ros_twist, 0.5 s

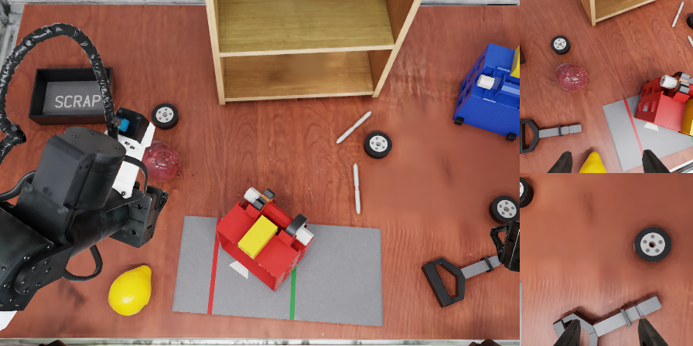R 213 -373 121, 52 7 -85, -12 -98 -15, 45. L 236 173 259, 52 -23 -82, -36 -93 4, 53. Camera 22 22 855, 37 0 -93, 0 -100 0

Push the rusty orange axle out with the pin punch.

right_twist: {linear: {x: -0.011, y: -0.076, z: -0.042}, angular: {x: -0.13, y: -0.13, z: -0.26}}
right_gripper: {position: 0.046}
left_twist: {linear: {x: -0.041, y: -0.089, z: -0.038}, angular: {x: -0.04, y: -0.15, z: -0.25}}
left_gripper: {position: 0.052}
